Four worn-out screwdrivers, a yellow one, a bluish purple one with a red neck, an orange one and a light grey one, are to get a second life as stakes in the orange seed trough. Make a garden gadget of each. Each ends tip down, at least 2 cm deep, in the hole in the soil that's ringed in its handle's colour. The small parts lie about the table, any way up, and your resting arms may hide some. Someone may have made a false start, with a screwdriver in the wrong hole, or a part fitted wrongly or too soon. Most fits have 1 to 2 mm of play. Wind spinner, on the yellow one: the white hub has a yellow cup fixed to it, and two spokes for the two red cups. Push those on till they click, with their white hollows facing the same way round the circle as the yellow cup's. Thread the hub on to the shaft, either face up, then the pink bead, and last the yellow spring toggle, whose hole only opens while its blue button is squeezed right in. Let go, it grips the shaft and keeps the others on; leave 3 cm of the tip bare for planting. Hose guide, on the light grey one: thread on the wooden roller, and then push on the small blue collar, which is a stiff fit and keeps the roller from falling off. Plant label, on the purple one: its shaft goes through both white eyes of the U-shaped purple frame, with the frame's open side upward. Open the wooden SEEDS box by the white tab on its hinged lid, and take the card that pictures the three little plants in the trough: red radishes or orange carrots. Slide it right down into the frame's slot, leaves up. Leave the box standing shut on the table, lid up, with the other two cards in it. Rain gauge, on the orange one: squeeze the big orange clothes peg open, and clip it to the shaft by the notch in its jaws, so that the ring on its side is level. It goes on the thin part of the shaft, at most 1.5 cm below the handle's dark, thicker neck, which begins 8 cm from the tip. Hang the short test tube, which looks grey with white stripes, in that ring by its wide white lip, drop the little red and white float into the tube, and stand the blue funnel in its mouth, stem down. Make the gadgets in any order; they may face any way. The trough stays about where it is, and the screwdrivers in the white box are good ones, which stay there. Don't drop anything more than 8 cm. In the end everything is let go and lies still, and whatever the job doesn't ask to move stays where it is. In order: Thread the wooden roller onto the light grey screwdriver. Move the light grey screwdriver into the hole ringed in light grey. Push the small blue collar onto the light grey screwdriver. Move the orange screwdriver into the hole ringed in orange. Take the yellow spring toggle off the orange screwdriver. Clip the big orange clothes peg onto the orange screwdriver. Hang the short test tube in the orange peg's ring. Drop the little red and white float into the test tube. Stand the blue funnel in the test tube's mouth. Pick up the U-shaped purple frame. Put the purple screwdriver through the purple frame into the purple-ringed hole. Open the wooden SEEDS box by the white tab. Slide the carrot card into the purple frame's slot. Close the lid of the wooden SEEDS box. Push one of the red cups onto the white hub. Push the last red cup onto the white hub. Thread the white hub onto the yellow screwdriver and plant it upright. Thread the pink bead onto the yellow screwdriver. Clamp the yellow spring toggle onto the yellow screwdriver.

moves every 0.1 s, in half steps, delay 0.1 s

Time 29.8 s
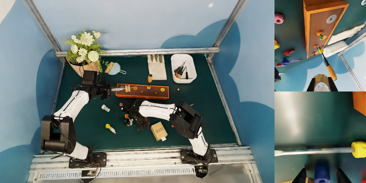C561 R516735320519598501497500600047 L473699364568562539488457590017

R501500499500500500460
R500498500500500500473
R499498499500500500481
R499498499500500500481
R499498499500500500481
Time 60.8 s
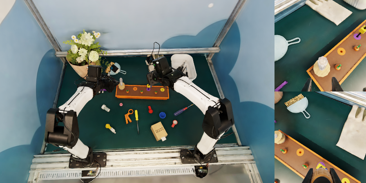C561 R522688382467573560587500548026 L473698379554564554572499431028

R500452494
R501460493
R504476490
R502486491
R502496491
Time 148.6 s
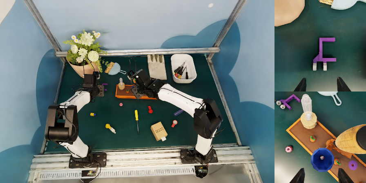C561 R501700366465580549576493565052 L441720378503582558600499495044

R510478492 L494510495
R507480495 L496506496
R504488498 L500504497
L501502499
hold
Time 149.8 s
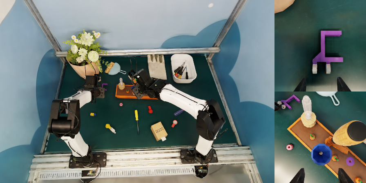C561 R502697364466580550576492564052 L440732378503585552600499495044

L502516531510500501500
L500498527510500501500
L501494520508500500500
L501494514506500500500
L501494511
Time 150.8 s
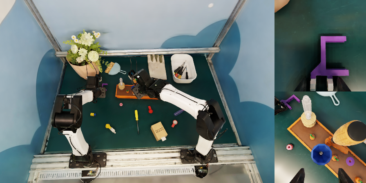C561 R502697364466580550576492564052 L441734382504584555600499495044

hold
hold
hold
hold
L501500499500500500460
L501500499500500500460
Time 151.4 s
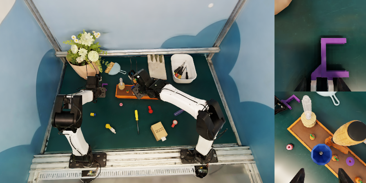C561 R502697364466580550576492564052 L441734382504583555600499495036

L501500499500500500472
L501500499500500500471
L501500499500500500471
L500490500
L500480500
L500458500
L501438499
L501432499
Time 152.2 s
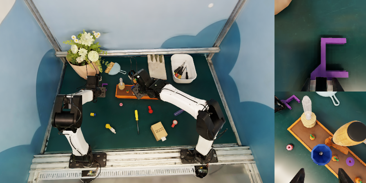C561 R502697364466580550576492564052 L441733382504584554600499495030

L500432497
L501450496
L501470493
L500478492
L500478494
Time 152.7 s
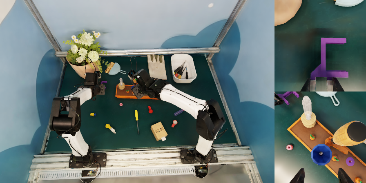C561 R502697364466579550576492564052 L441727383504584554600499495030

L501476499
L500474500
L500476500
L500480503
L500490503
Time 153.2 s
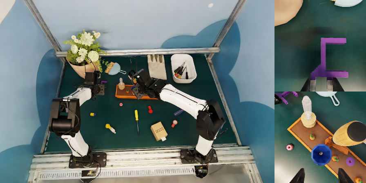C561 R502697364466579550576492564052 L441725382504584555600499495030

hold
L501504499
L501504499
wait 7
R522488488501490496500
R546476477504480490500
R589450459506474484500
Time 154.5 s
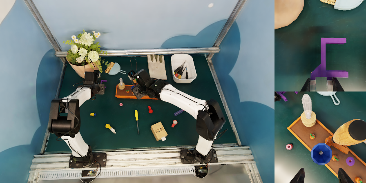C561 R503699363466580549575492565052 L441724382504583555600499495030

R619414446509470484500
R642392442513468482500
R647394436512464478500
R648416423510454466500
R647438412508444456500
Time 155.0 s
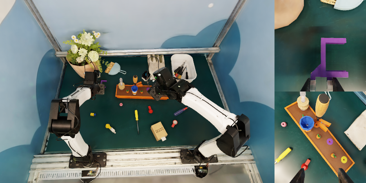C561 R526682356466579551563479574052 L441724382504583555600499495030

R649450398507434439495
R649454387508426429495
R637456373509420416494
R630452369510418409500
R586468370512410406494 L519482482502540504490
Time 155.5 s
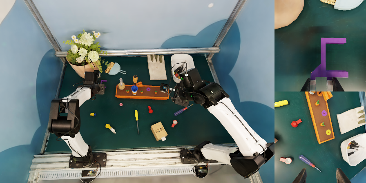C561 R552671340478585548522457587046 L441724382504583555600499495030

R546488372511406405500 L539460463505580510490
R485524386508400408500 L549430428505610513490
R452546407508400410500 L550404400506624514490
R422566437510416420500 L568406381502630515490
R406578461512430430500 L586420367495632514490
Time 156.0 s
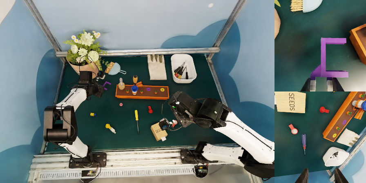C561 R547672316489588545442457569041 L446714374524583551587506450030

R393580492513452447500 L611446366489630512490
R382576514512466463500 L628462359485626511490
R379562526513474477500 L643478357483620506490
R371554529512476484500 L643484363483614506490
R384540524511478491500 L638492377483602504490
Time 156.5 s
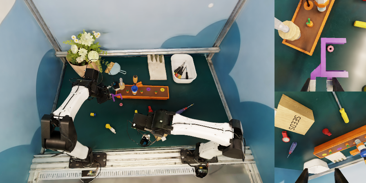C561 R523692313505588546413481546041 L467705353544587521527509404030

R400532520508480494500 L633502389483592504490
R444522523507488495500 L616516405480574504490
R476516527506494497500 L598518416482562505490
R497504521506498497500 L568512437485542502490
R505498515504498496500 L547506454486530501490
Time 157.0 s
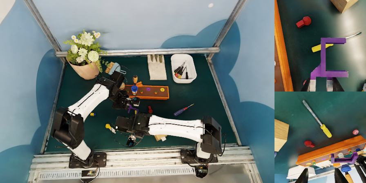C561 R505701316500587549409479537041 L494706337543590492470505405030

R515498511502500491500 L522502466487516499490
R519500509502500489500 L509500476487510499490
R520500510502500489500 L502498477487506499490
R520500510502500489500 L500498479487504499490
R520500508501500490500 L502498480487502499490
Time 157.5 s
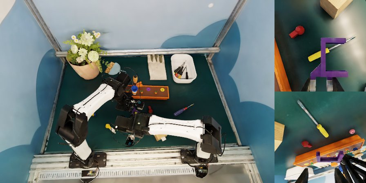C561 R505701317500587550409479537041 L496706335542590489464505407030

R516500503501500490500 L500500479487502499490
R510500501500500494500 L501500482490502499490
R504500498 L502498486493502499490
L502498491
R499496499 L501498496
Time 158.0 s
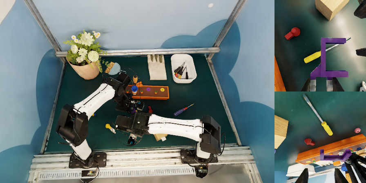C561 R508701317504586550409483537041 L496706333542589484464500407030

R497496500
R497496500
R497496500
R497496500
R497496500
R497496500
R497496500
R497506506500498500500
R499516513500498497500
R499520516
R499526516
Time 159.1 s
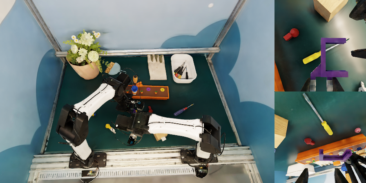C561 R508701318504586550408483537041 L496706332542589483463500407030

R500526508
R502526504
R504528504
R505532507
R506538508
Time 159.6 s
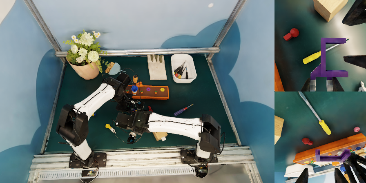C561 R507702320503586551409482536041 L496706332542589483463500407030

R505540510
R505540510
R502538510
R503536508
R503536508
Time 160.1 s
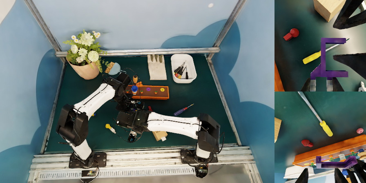C561 R507706322504586551409482536041 L496706332542589483463500407030

R503532506
R503526503
R503522500
R506522497
R506522497
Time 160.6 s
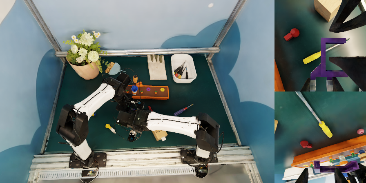C561 R507707324503586551409482536041 L496706333542589483463500407030

R506522497
R506518497
R501512499
R501506499
hold
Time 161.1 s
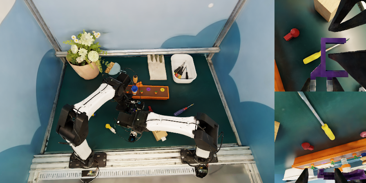C561 R508710323505586551408484536041 L496706333542589483463500407030

hold
hold
hold
hold
R500498500500502500460
R500498500500502500460
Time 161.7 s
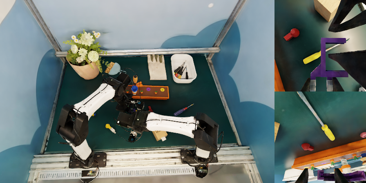C561 R508710323505586550408484536030 L496706333542589483463500407030

R500498500500502500482
R499498501499502501494
R499498501500502500494
R497498500500500500494
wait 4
L500500500500500500514
L500500500500500500513
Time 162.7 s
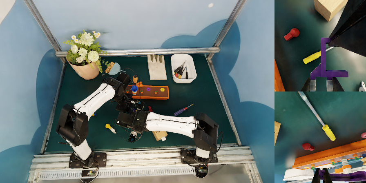C561 R508710323505586550408485536007 L496706333542589483463500407030

L500500500500500500512
hold
R500494500
R500494500
R500494500 L496490502
R500494500 L490480505501504499500
R500494500 L479462508501502499500
R500496500 L471446508
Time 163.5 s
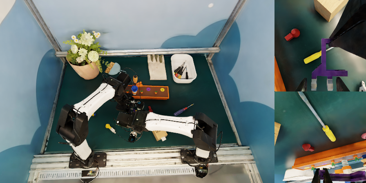C561 R508711323506587550408485536007 L496705333542589484462501407041

R500496500 L468448506497498500500
R500496500 L469452502496496502500
R500496500 L477470493493498502500
R500496500 L483482490493500502500
R527492497502522513494 L485490489
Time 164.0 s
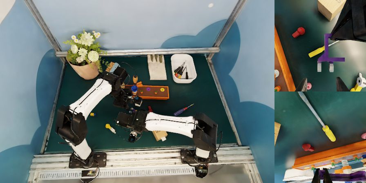C561 R508711323506587550408485536007 L493697335542589485463502407041

R552488493504542522494 L488492492
R600484488503560530494 L490492496
R635482488503570532494 L491492498
R656482495502576531494 L493492499
R659482501500578533494 L497494497
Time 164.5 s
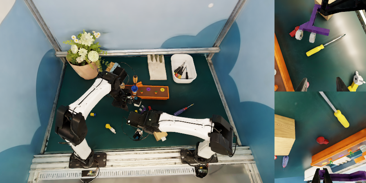C561 R523706322506586550424472558007 L492697335542589483462500407041

R653486510499578531494 L500494497
R652492511496576531494 L501496499
R646492524496576531494 L503496500
R639492534495576533494 L503496500
R630490550495578536494
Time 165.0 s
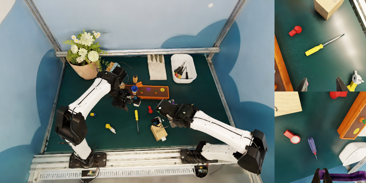C561 R555700327512587547472457586007 L492697334541589482463499407041

R620490561498580538494
R610490575499580540494 L526506504496476502500
R598480594506580544494 L550516507489452503500
R586470619512578543494 L597534515493440502500
R581468631513576542494 L633552518496440499500
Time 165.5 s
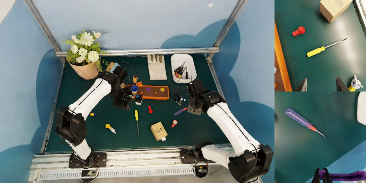C561 R585696340519591538535458584007 L495696335544589485473497404041

R575472635513570539494 L653562528501438499500
R572476635513566536494 L659570542506434497500
R555482620510554531494 L660580550506430497500
R545488605507544525494 L660580553507428495500
R528496574502532521494 L664570554508428491500
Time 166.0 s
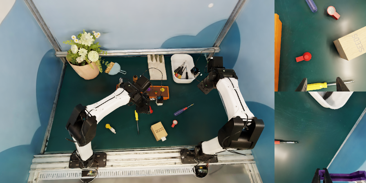C561 R602689365519591536575463555007 L524705334547588497502496400041

R519502550499522516494 L671556558512430487500
R507510525498514511494 L673548554513434485500
R499512513498508509494 L668548547513440485500
R495516509496504507494 L643548538511448488500
R496514510497502506494 L623550531508456491500
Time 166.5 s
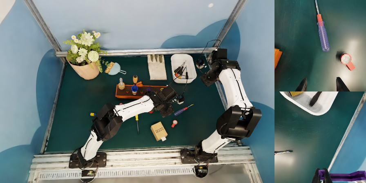C561 R606687372518592535583467545007 L556715338550585515532497405041

R496514513 L588544525508466494500
R496512513 L563540522508472497500
R498512511 L532536515507480501500
R498506509 L518532516506484503500
R499500507 L508532512504488504500
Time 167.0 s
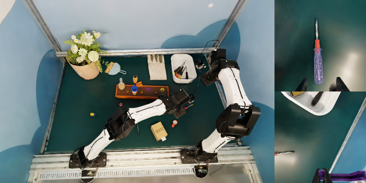C561 R605689373516593533584470545007 L571717339552583522544497411041

R500496506 L506534511504490504500
R502496504 L505538510506492505500
R502498504 L505540510506492505500
L506534508504494504500
L507518504
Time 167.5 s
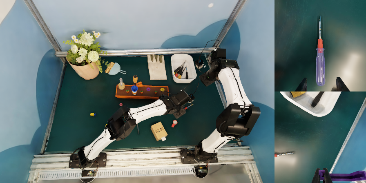C561 R605689374515593534584470545007 L571720340549584525548498412041

L509500502
L507488504504500496500
L506490503
L501492501
L500494500
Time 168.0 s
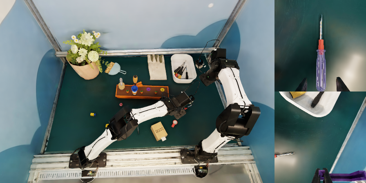C561 R605689374516593534584469545007 L572722341548583527549500413041

L499494499
L499494499
L499496499
L499496499
L499494499
L499494499
L499496499
L499496499
L499496499
L507518507
L516542515
L524558519
L528578520
L519582512
L513572509
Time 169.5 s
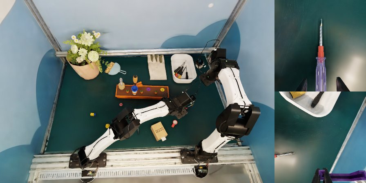C561 R605689374516593534584469545007 L575726343550582527549500413041

L510546507
L512526508
L509520505
L506522505
L502528504
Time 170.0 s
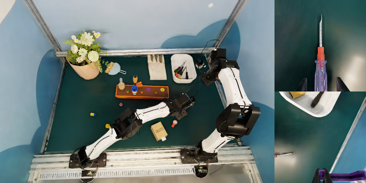C561 R605689374516593534584469545007 L576730343549583527549500413041

L502528504
L501526501
L500520503
L499510501
hold
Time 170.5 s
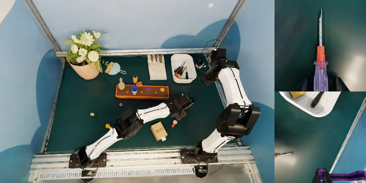C561 R605689374516593534584469545007 L577734343548584527548500412041

L501494501
L500494503
L499496501
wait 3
L499498501500498500460
L499498501500498500460
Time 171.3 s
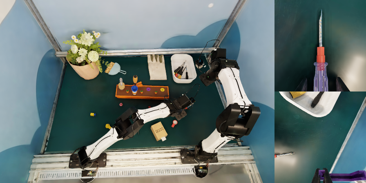C561 R605689374516593534584469545007 L577734343549583527548500412021

L499498501500498500479
L499498501500498500482
L499498501500500500482
L499498501500500500482
L500488500
L500478500
L500458500
L500436500
